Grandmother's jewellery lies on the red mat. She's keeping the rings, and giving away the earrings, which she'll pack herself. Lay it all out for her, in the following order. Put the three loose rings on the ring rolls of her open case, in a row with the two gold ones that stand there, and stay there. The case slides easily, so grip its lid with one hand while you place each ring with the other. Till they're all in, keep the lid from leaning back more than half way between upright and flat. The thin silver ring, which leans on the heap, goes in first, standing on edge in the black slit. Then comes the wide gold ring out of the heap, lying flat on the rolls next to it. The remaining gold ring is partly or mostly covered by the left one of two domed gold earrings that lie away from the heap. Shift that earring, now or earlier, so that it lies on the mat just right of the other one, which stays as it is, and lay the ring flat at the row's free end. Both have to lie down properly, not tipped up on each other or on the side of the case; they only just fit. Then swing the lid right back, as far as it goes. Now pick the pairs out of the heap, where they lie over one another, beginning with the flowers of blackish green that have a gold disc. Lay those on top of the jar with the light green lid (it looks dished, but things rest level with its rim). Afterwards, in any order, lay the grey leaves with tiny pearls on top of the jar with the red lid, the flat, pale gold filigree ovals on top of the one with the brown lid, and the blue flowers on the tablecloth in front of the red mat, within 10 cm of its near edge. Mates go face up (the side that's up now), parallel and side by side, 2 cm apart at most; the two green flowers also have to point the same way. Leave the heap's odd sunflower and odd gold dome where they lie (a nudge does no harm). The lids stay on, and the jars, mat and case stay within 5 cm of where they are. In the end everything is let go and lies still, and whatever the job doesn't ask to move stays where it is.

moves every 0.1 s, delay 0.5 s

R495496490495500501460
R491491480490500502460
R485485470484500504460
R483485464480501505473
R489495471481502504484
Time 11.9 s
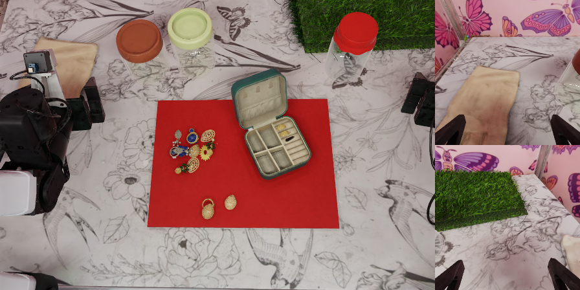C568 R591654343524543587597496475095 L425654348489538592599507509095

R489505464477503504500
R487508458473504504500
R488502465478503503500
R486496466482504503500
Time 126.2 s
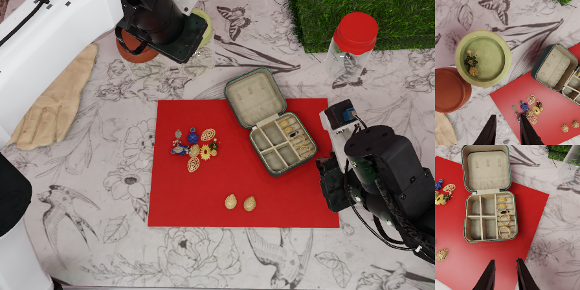C568 R536656308471574560592504539026 L482634346514595529585504447026

L513538483510489496500
L511540486508490497500
L509529493507492497500
L506523497506493497500
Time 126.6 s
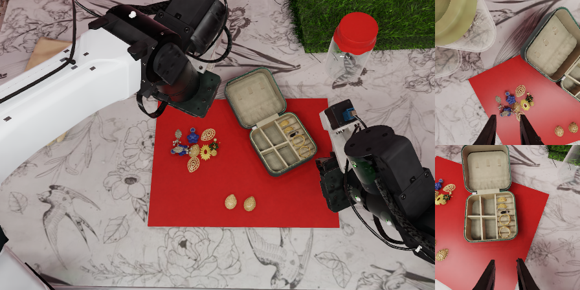C568 R536656308471574560592504539026 L484650332507595530589507456026

L505513499504496497500
L505506499503497496500
L507498504503499496500
L509493506504499496500
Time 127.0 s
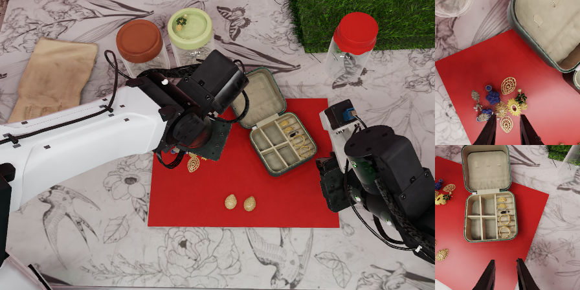C568 R536656308471574560592504539026 L487666322504594533593509464026

L507494504503500497500
L507495504503500497500
L506496503502500498500
L505496502
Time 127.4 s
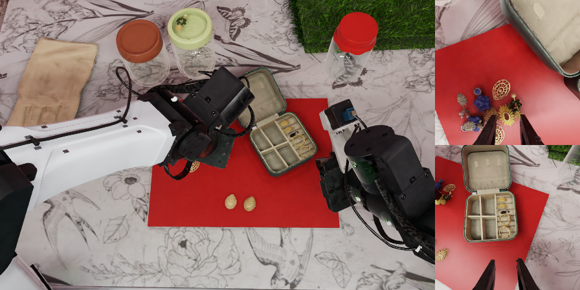C568 R536656308471574560592504539026 L489669322506593536594507467026

L504496502
L503498501
L503498500
L502498500
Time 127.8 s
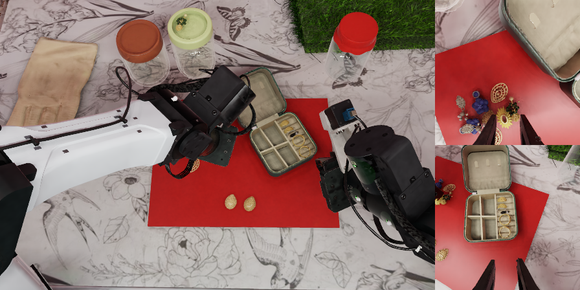C568 R536656308471574560592504539026 L490668323507593537594506468026

L501498501
hold
hold
hold
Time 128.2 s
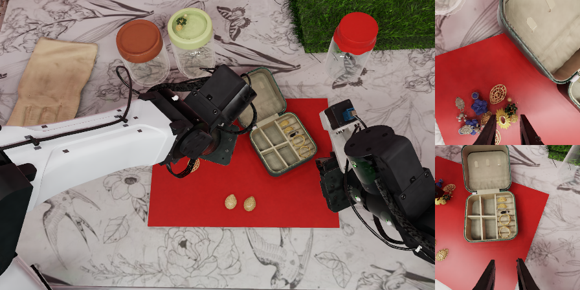C568 R536656308471574560592504539026 L490668323508593537594505468026

L499504501500500501500
L499509501499500502500
L499510501
L498513501498500503500
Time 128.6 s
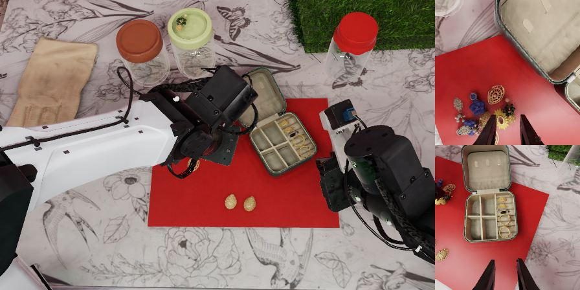C568 R536656308471574560592504539026 L491668323508592538594505467026

L498512501497501503500
L499512502497501503500
L500510501498501503500
L499510500498501503500
L498511500497501503500
L498509500498501502500
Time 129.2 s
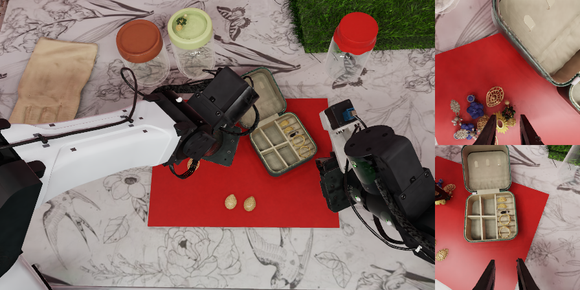C568 R536656308471574560592504539026 L491670323507593537594506467026

L499507500
L499505500
L499504499
L498505499
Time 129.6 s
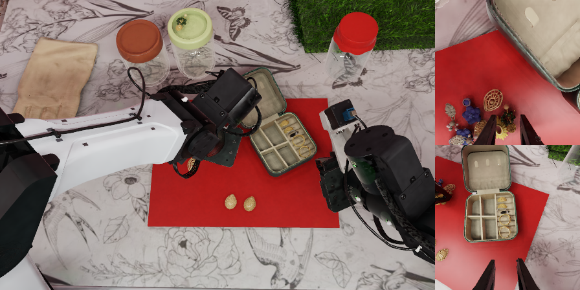C568 R536656308471574560592504539026 L491672323506593535594507467026

L498505499
L498504499
L499503499
L499502500
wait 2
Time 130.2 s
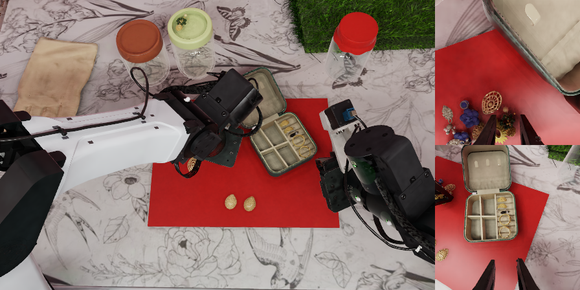C568 R536656308471574560592504539026 L491673324505594535594507467026

hold
hold
hold
hold
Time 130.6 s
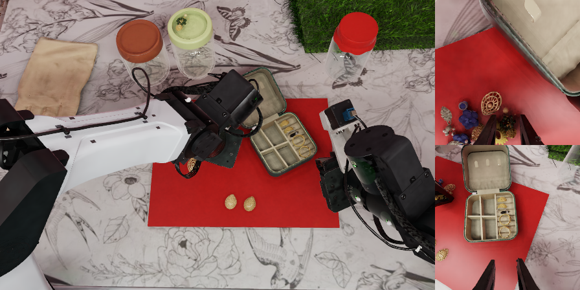C568 R536656308471574560592504539026 L491674323505594535594508466026

L499501499
L499501499
hold
hold
L499501499
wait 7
L499501499499500501495
L499501499499500501495
L499501499500500501495
L498500499500500501495
L498500500500500501495
L498500500501499501495
L498500500501499501495
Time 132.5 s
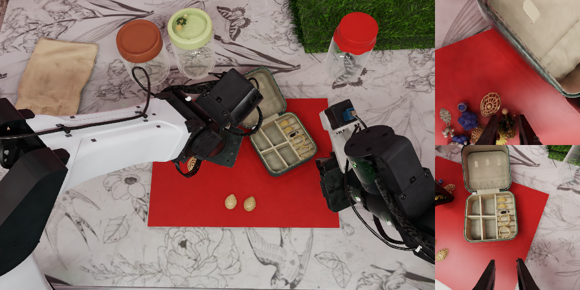C568 R536656308471574560592504539026 L492674324505594534594507466023

L498500500500500501495
L498500500500500501508
L500488501503500498500
L501477502505500496500
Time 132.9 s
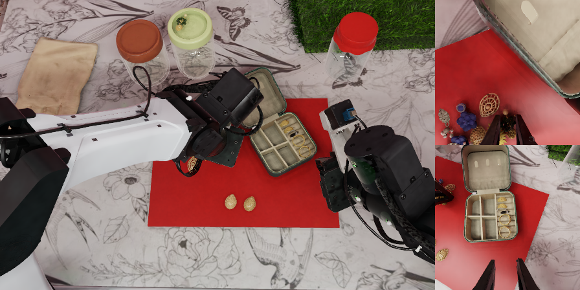C568 R536656308471574560592504539026 L492674324505594534594507466017

L501471502507500495500
L502465502507500493500
L505464503508500492500
L506467504508500492500
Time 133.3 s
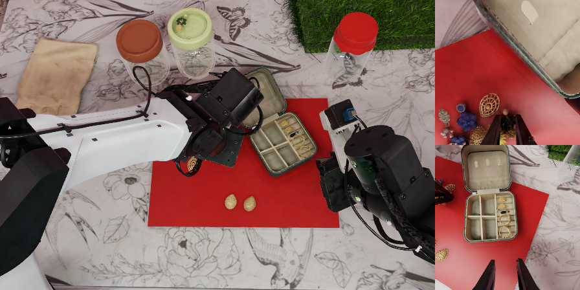C568 R536656308471574560592504539026 L492674324505594534594507466017

L503478500505500494500
L501486498503500496500
L501490497502500497500
L501491498502500496500
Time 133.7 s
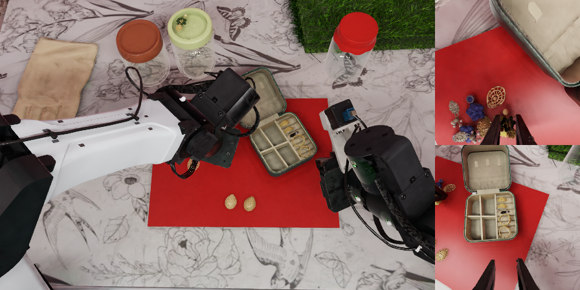C568 R536656308471574560592504539026 L490669323506593536594507466017

L503489500503500496500
L507488503503500495500
L511487507504500495500
L513488509504500495500
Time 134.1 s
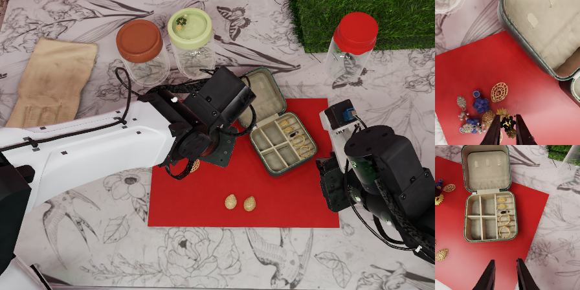C568 R536656308471574560592504539026 L489668322506593537594507466017

L513488509504500495500
L513488509504500495500
L512488508504500495500
L511488508504500495500
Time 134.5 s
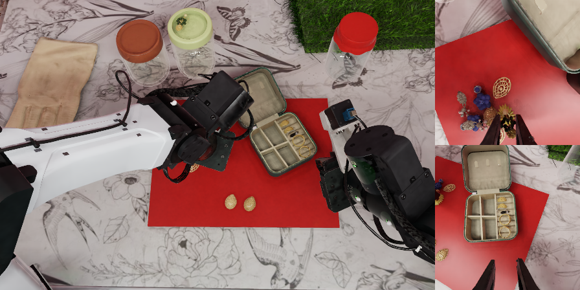C568 R536656308471574560592504539026 L488669321505593536594508466017

L510489507503500495500
L508491505503500496500
L506493503502501497500
L504495501
L502495501
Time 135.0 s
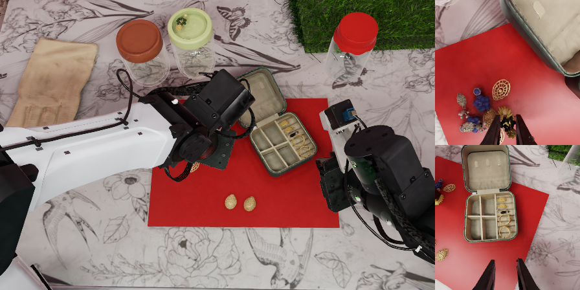C568 R536656308471574560592504539026 L489669322505593536594508467017

L502496500
L501496500
L501496499
L501497499
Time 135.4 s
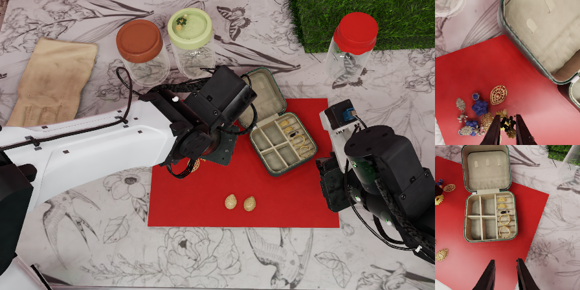C568 R536656308471574560592504539026 L490668323507592538594506467017

hold
hold
L499502499
hold
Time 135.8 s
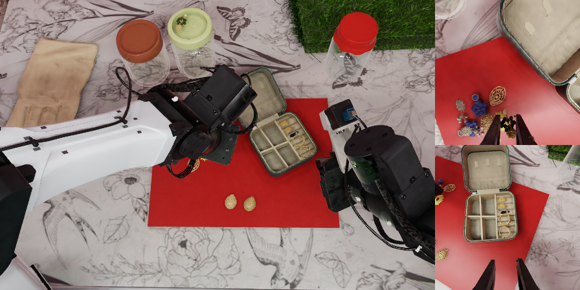C568 R536656308471574560592504539026 L491667324508592539594506467017

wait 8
L497482506500502500500
L494462513500504499500
L493450523498507500500
L492446531496509501500
L490448531494511503500
L489453525492513504500
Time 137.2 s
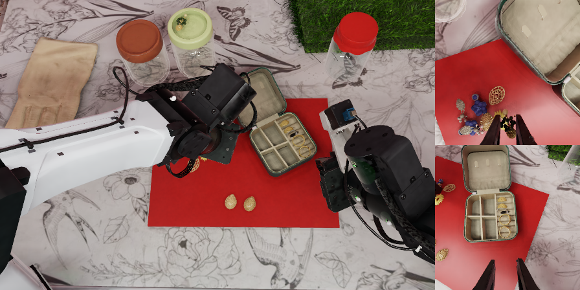C568 R536656308471574560592504539026 L491666323509592539594505466017

L488463523490514506500
L488469522489515506500
L488485527489515505500
L488500532489516505500
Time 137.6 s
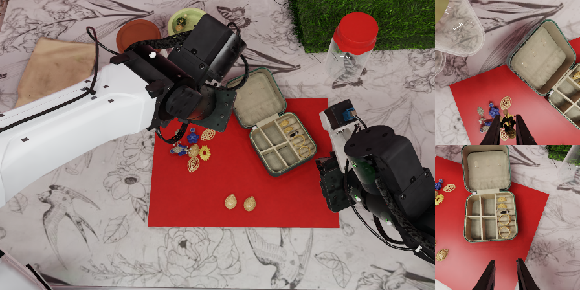C568 R536656308471574560592504539026 L491649334514590541593502462017

L488517534488515504500
L490525535489515504500
L493528524490512503500
L496526514491510502500
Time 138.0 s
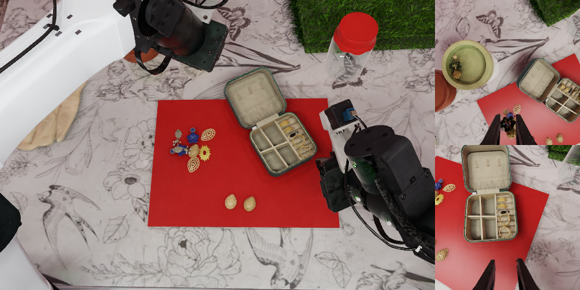C568 R536656308471574560592504539026 L489630347518590539588503452017

L499522502492507502500
L501519498493504501500
L502515500496502500500
L503511504498501499500
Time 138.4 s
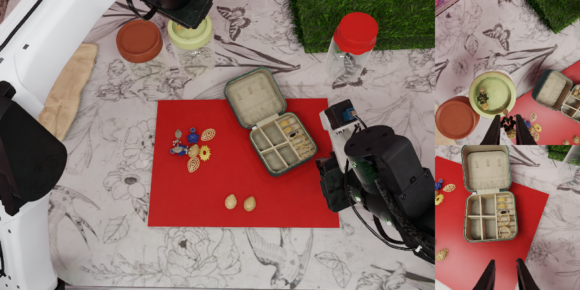C568 R536656308471574560592504539026 L486631362520593532582502443017

L503511505
L503511505
L502511505
L502510505
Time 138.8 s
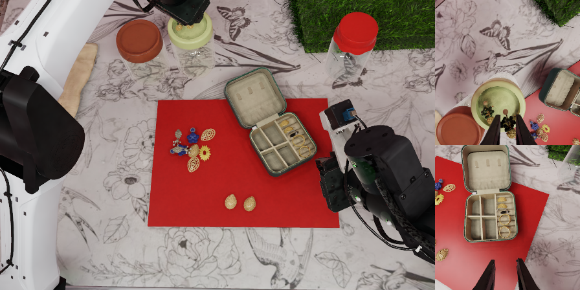C568 R536656308471574560592504539026 L486635365520594527578501437017

L502510505
L502509504
L500506502
hold
L500498500
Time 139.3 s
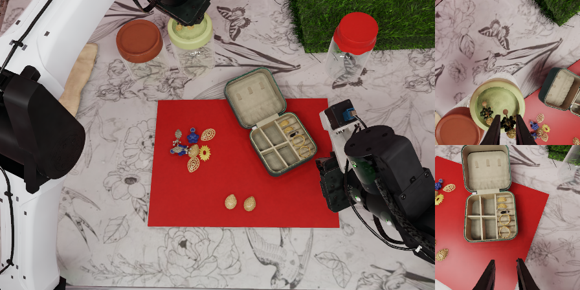C568 R536656308471574560592504539026 L486635365520594526578501437017

hold
hold
hold
hold
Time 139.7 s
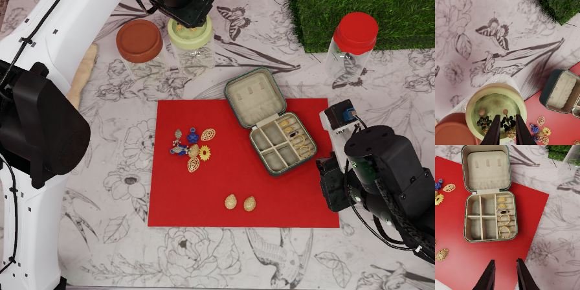C568 R536656308471574560592504539026 L486638366521595525578500437017

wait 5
R490503499497493497495 L501500499
R480505497495487495495 L502500499
R466504499493479492500 L504501499
R455498503494473491500 L504502499
R449495505495469491500 L502502499
R448496503495468490500 L502503499
R450499500494467489500 L502503499499500501514
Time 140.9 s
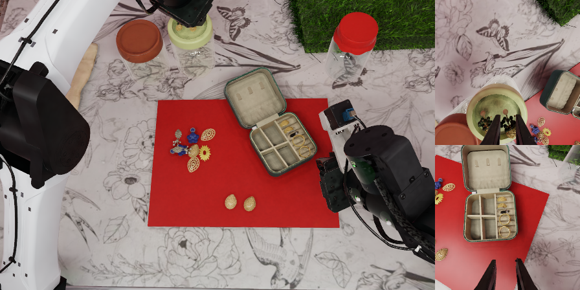C568 R536657308471575559591503540022 L486638366521595525578500437017

R451500499493466489500 L502502499499500501506
R452503498492466488500 L501484498503500499500
R452505497492466488500 L501466496507500497500
R449511495491466487500 L500462496508500497500
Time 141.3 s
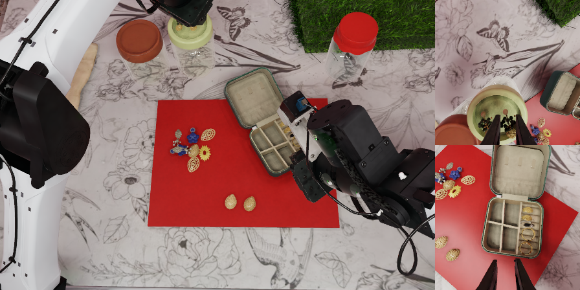C568 R521657312465582545578498563021 L487638366521594525578500437017

R447516495491466487500 L500458496508500496500
R445520495491467486500 L499465496507500497500
R445523494490467486500 L500475497505500498500
R454524492490472487500 L500483497503500499500
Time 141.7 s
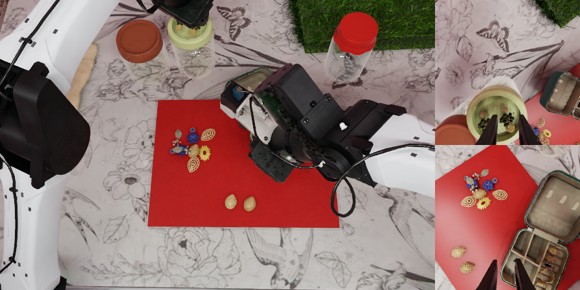C568 R507656315462587532558495581021 L487638366521594526578500437024

R464526490490476488500 L500486498
R482525486491483490500 L501500499500500500500
R491523486492488492500 L501514501497500502500
R501518487494492493500 L501514501497500502500
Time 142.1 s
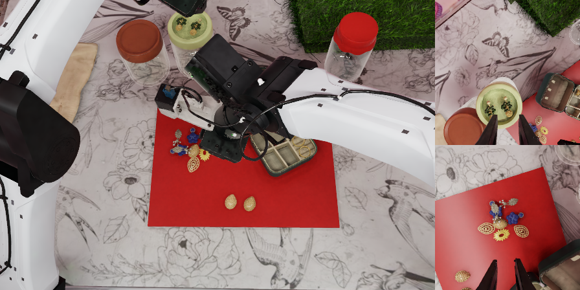C568 R487658320465592517530494595021 L487629366524592532577501437024

R503513492496495494500 L501513501497500502500
R501509494498497497500 L501512501497500501500
R497508497499498499500 L501511501
R497508497 L501510501
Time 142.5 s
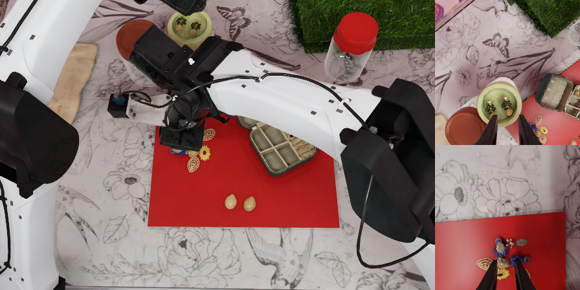C568 R473664322470595506508497600021 L487628366525591532577501437024

R497508497 L501509500
R498509496498498498500 L501508500
R499509496498498498500 L501505500
R499509495498498498500
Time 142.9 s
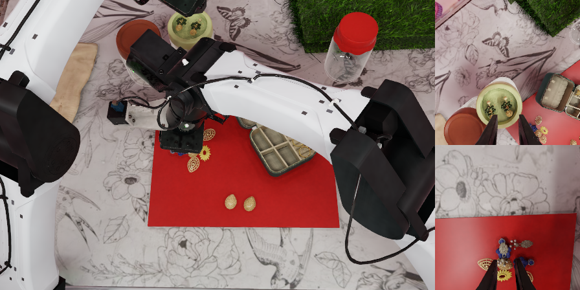C568 R473665322472596504506497600021 L487629366524592531577501437024

R499509495498498498500
R499508496498498498500
R500506496
R501502497
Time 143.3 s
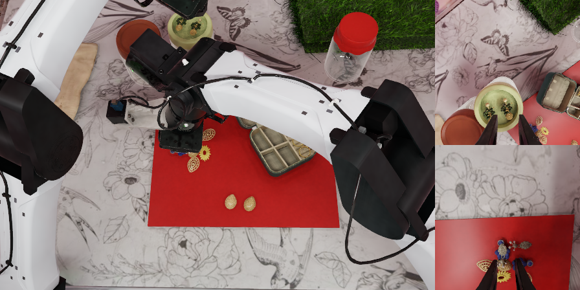C568 R473665322471596505506497600021 L487632366523593530577501437024

R501500498
hold
hold
hold
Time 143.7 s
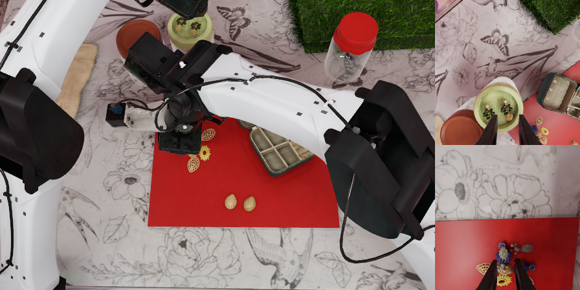C568 R472667321473596504504498600021 L487632366523593530577501437024

hold
hold
R499505499
R498509498499500499500
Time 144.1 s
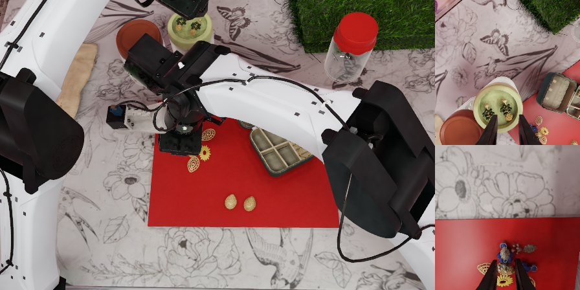C568 R473667321473596503504498600021 L487632366524593530577501437024

R499510499
R498511499498500499500
R498510499
R498509499499500499500
R498507500
R498507500
R499508500499501499500
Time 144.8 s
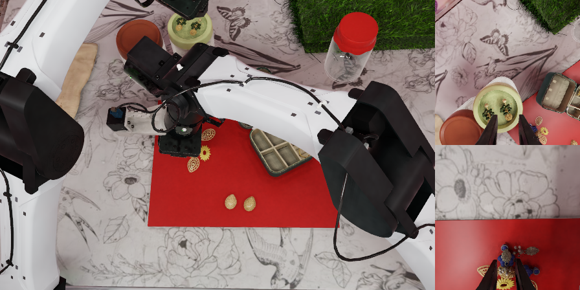C568 R473670320475597501503499600021 L487632366524593530577500437024

R500506500
R500505500
R500503500
hold
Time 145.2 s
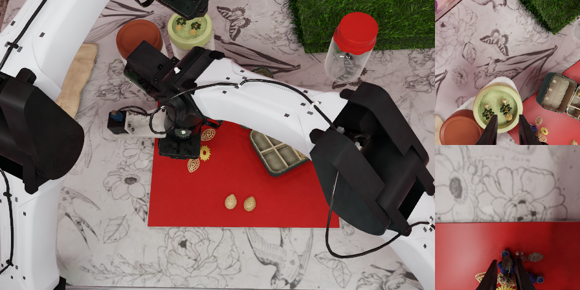C568 R472672320475597500503500600021 L487632366524593530577500437024

hold
R500501500500500500495
R500501500500500500495
R500501500500500500495
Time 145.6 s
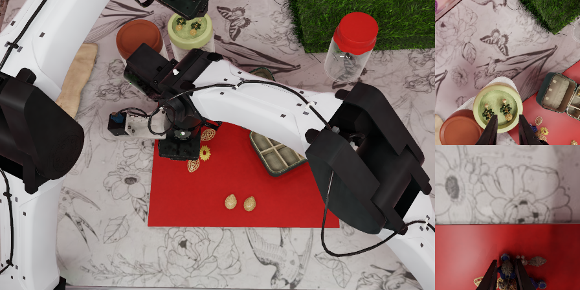C568 R472673320476597500503501600021 L487632366524593530577500437024

R500501500500500500495
R500501500500500500495
R498482501502500503508
R496463503505500507500
R499463500504500506500
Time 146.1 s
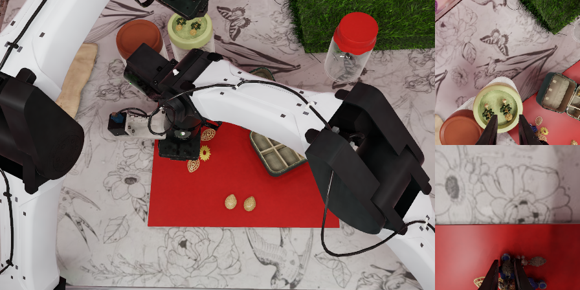C568 R472673320476597500503501600018 L487632366524593530577500437024

R503463498504500505500
R504464497504500505500
R505468496503500504500
R500469500504500505500
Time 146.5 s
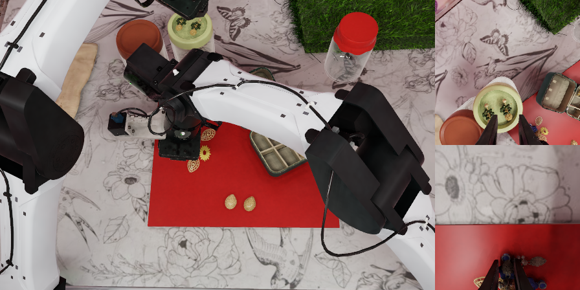C568 R472673320476597500503501600018 L487632366524593530577500437024

R495468503504500506500
R496476503503500505500
R497482502503500504500
R498486501502500503500
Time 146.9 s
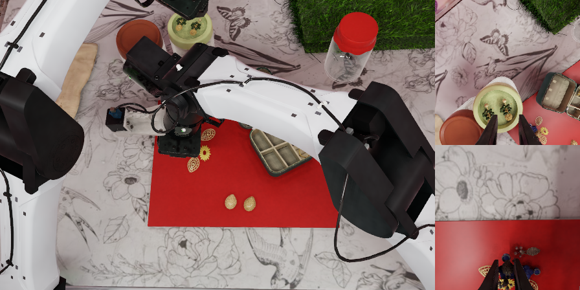C568 R472668320473596502503499600018 L487632366524593530577500437024

R498489501502500502500
R499491501
R499494501501500501500
R499497500
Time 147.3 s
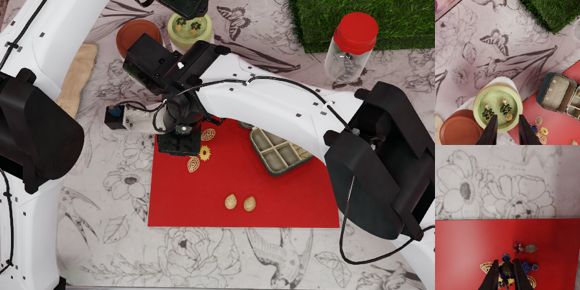C568 R472666320472596503503498600018 L487632366524593530577500437023

R500500500500500500500
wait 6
R498501499
R496503497
R494506496500499499500
R493508495
R494510497499499499500
R496510498
R497508501499500499500
R498508501
R498506501
R500505500
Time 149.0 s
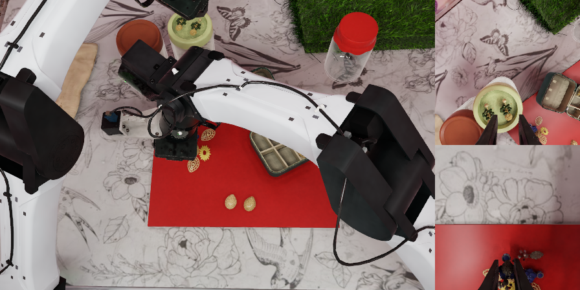C568 R471668319473596501502499600018 L487632366524593530577500437023

R499503500
R499503500
R500503500
R500503500
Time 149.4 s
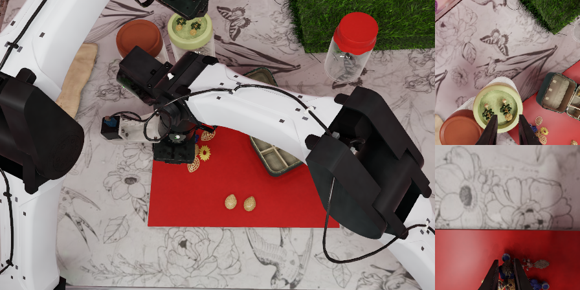C568 R470672318475597500501500600018 L487632366524593530577500437023

R500503500500500499514
R500503500500500499507
R500502500
hold
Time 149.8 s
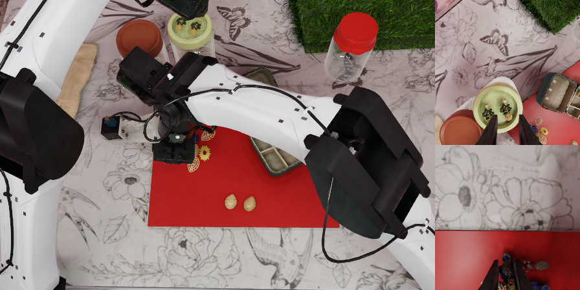C568 R470672319474597500501500600018 L487632366524593530577500437023

R500498501
R500497501
R500498501
R498478502502500503500
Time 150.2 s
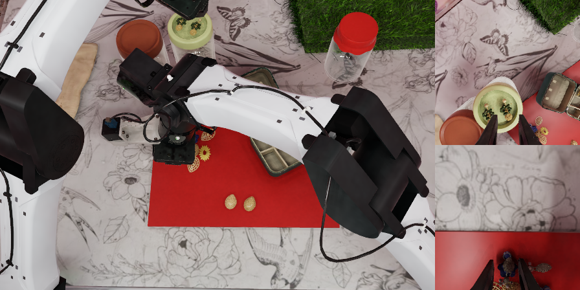C568 R470673318475597500501500600027 L487632366524593530577500437023

R497459503505500507500
R503462500504500505500
R509466497503501504500
R517473496502501503500
R523483497501502501500
R518487501
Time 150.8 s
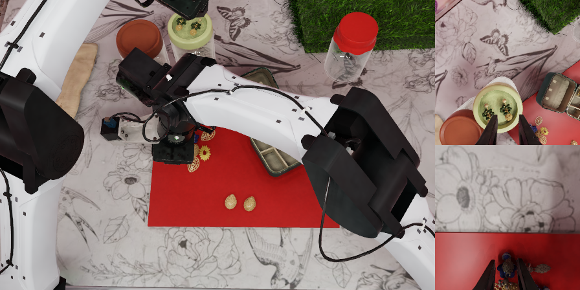C568 R469672319474597500501500600026 L487632366524593530577500437023

R512487503502502503500
R510486506503502503500
R509485505503502503500
R505483505503501504500
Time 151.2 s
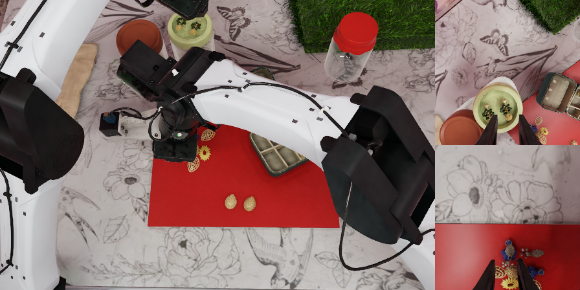C568 R472666316473596501501499600026 L487632366524593530577500437023

R503487506503501503500
R502490506502501502500
R502493506
R502496506
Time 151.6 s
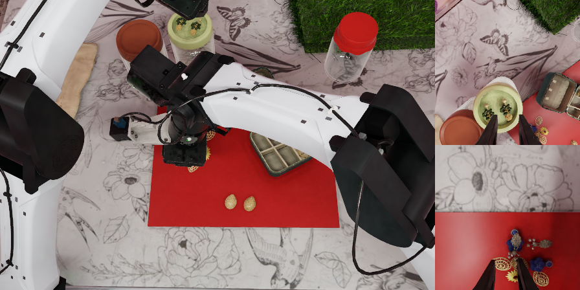C568 R475667316474597501502500600026 L487632366524593530577500437023

R501499507501501501500
R501501507
R501500507
R501500507
